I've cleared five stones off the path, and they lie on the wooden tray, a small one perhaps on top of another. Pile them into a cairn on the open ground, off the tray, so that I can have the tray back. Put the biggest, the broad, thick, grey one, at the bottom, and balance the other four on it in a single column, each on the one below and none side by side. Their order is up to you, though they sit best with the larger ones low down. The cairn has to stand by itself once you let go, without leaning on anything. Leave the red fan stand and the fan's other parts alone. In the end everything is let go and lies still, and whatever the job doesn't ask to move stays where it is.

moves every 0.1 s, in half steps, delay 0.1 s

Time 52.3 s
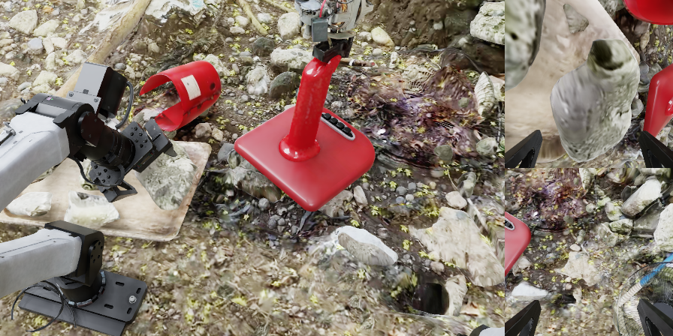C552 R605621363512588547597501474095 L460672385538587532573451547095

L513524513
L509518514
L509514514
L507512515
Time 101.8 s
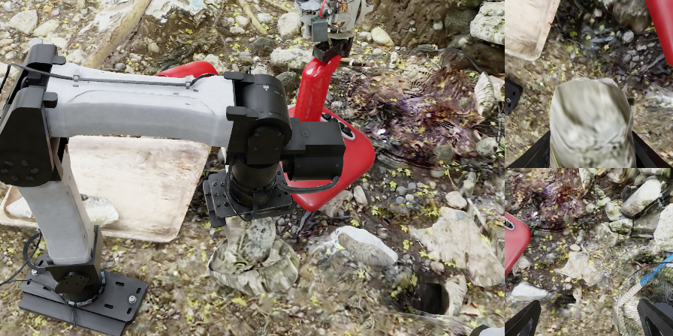C552 R605621363512588547597501474095 L499658351492599515597505525070

L502498493
L499494496
L497490497
L495486497
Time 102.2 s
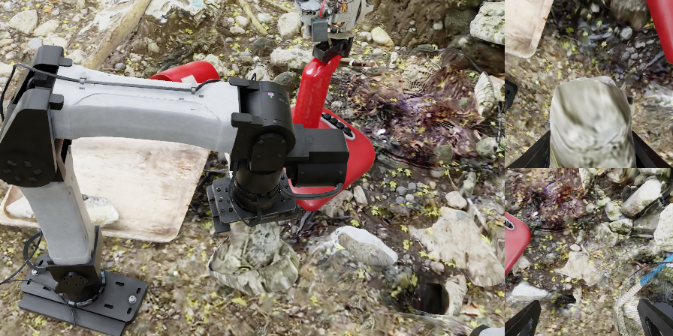C552 R605621363512588547597501474095 L500660351492599515597504525070

L495486497
L493486498
L493486498
L493486498
L493486498
L493486498
L493486498
L493486498
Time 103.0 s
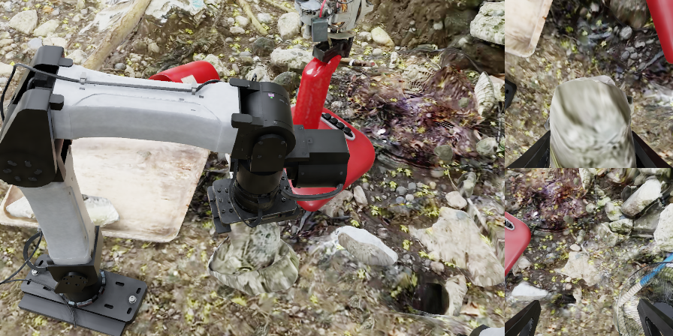C552 R605621363512588547597501474095 L500660350492599515597504526070

L494488500
L498488501
L499488503
L501488502
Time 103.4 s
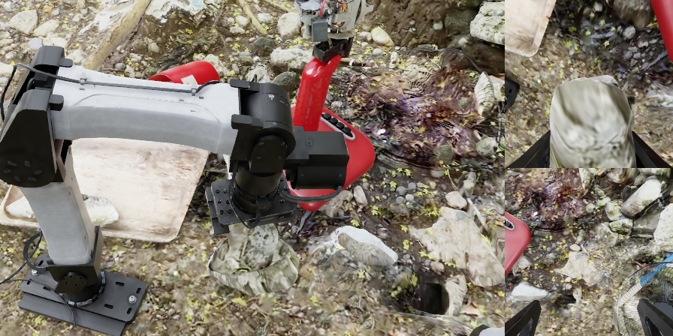C552 R605621363512588547597501474095 L499659350490598515596505526070

L501488502
L501488502
L501488502
L501488502
L501488502
L501488504
L503490503
L503492501
L503494501
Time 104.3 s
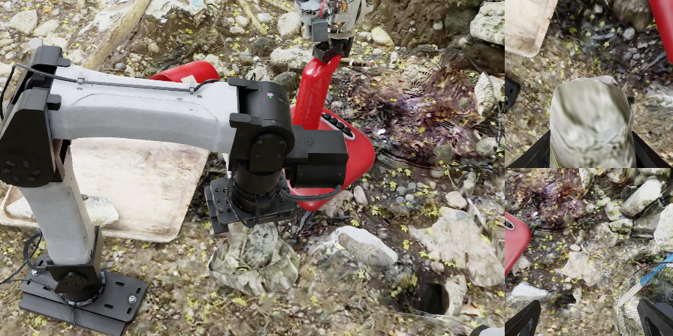C552 R605621363512588547597501474095 L499659350491598515596505526070

L503494501
L503494501
L503494501
L503496501
L503496501
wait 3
L502504499499500504490
L505510496497500511490
L504512494498500513490
L503524495498500513490
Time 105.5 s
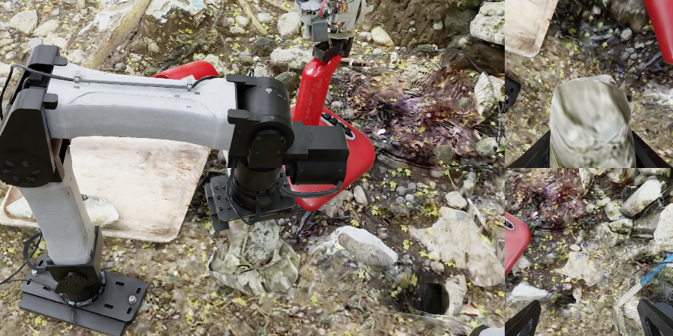C552 R605621363512588547597501474095 L500657350491598515596505526070

L498534494498500513490
L496534495497500511490
L497536497497500511490
L497536497497500511490
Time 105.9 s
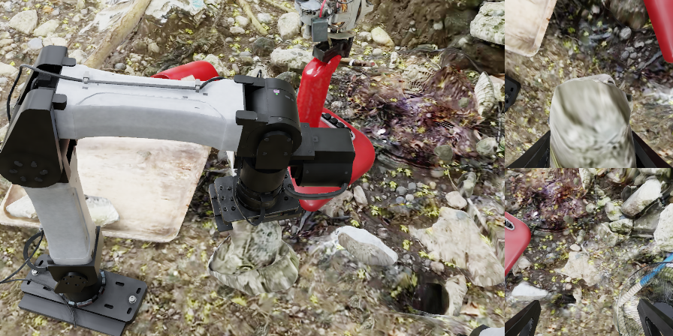C552 R605621363512588547597501474095 L501657350490598515596506526070

L494536496497500511490
L494534496497500511490
L494532496497500509490
L494532496497500509490
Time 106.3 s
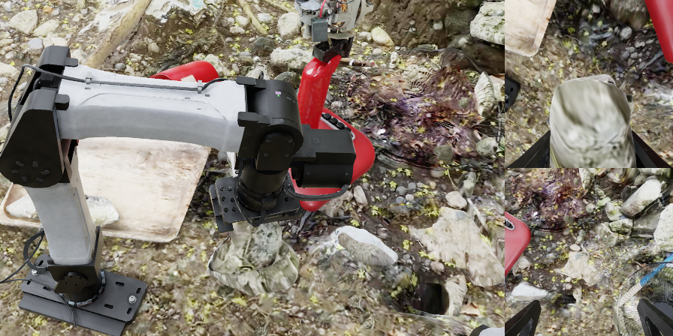C552 R605621363512588547597501474095 L501658350490598515596506526070

L494532496497500509490
L494530496497500509490
L494530496497500509490
L494530496497500509490
L496530495497500509490
L494530496497500509490
L495530497497500509490
L494530496497500509490
L496530495497500509490
L494530496497500509490
L494530496497500509490
L494530496497500509490
L494530496497500509490
L494530496497500509490
L497526497497500509490
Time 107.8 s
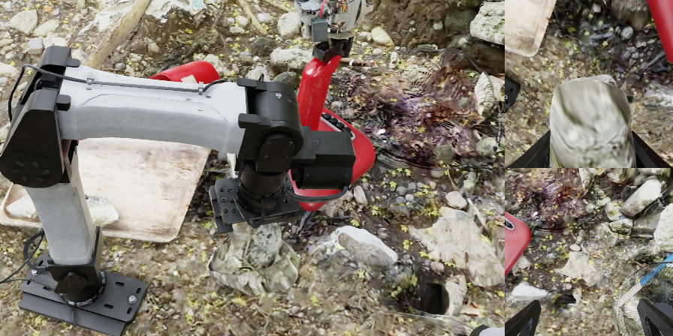C552 R605621363512588547597501474095 L500660350488598515596508526070

L499516496497500505490
L501508497
L499502496
L497502497
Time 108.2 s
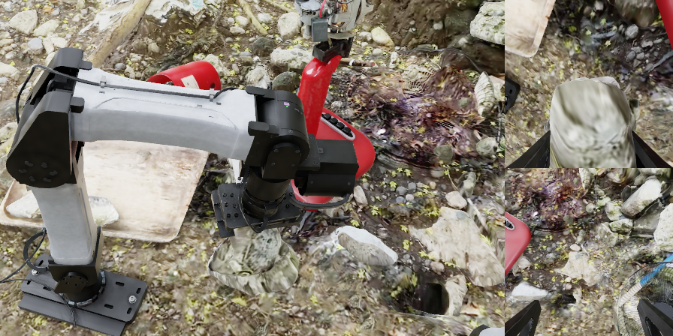C552 R605621363512588547597501474095 L501662350486598515596510526070

L497500497
L497500497
L494506496497500505490
L494512496498500507490
L494512496498500507490
L494514496499500509490
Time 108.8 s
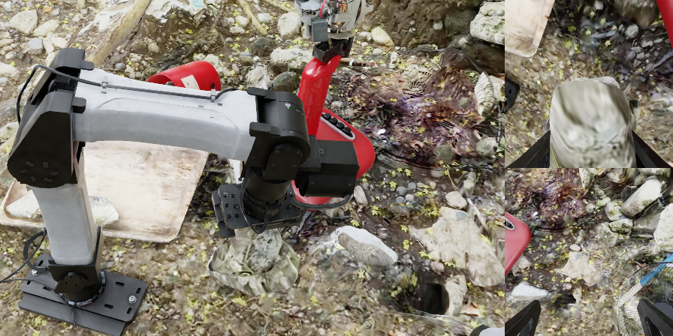C552 R605621363512588547597501474095 L501663350485598515596511526070

L496514495498500507490
L496510495498500507490
L494508496
L494508496
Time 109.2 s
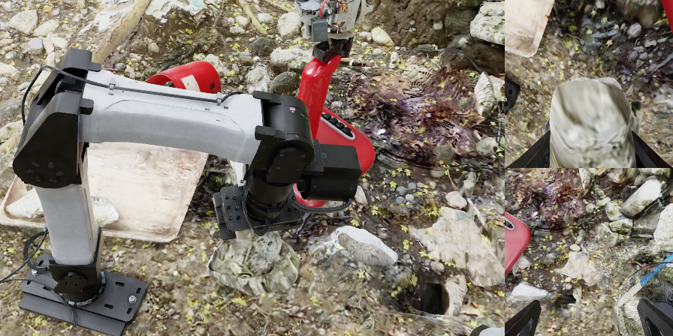C552 R605621363512588547597501474095 L501663350484598515596512526070

L494508496
L494508496
L494508496
L494506496
L494506496
L494506496
L496506495
L494506496
L495506497
L494506496
L494506496
L494506496497500505524
L495506497497500505524
L495506497497500505522
L499504496
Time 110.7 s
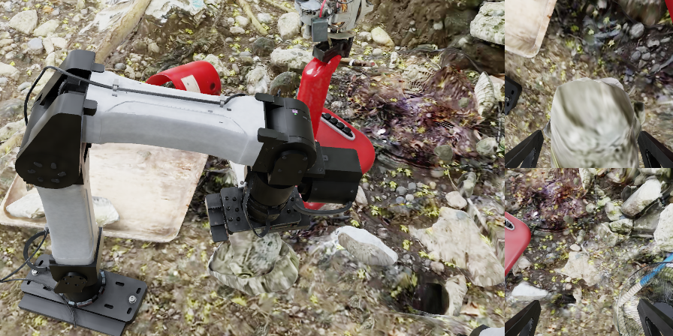C552 R605621363512588547597501474095 L500664350482597515596514525093

L499500498
hold
hold
hold
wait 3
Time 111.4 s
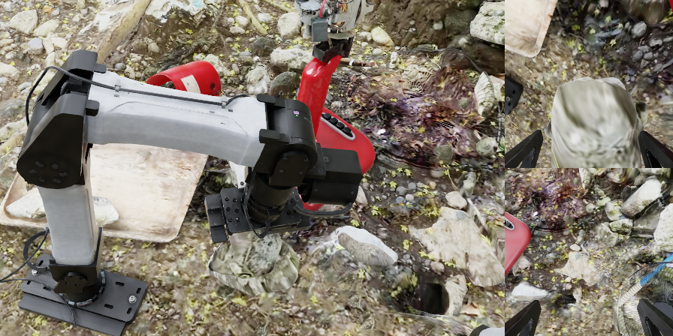C552 R605621363512588547597501474095 L500664350481597514596515525093

hold
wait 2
L505482496500500494500
L506464494501500489500
L513434489503500482500
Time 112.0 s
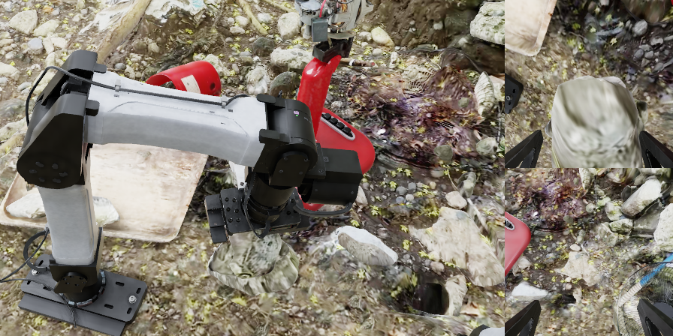C552 R605621363512588547597501474095 L500664349481597514596515525093

L519408487504500473500
L499394492502488468500
L473390501502476468500
L447426526499466477500
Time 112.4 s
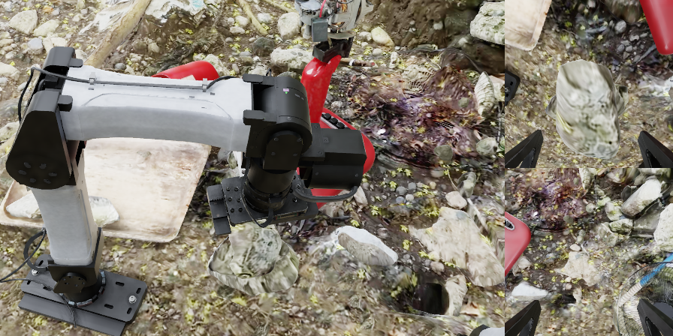C552 R605621363512588547597501474095 L502651348494599515596502528093

L437462546498462486500
L437492559498462494500
L435514557497462499500
L439520552497464497500
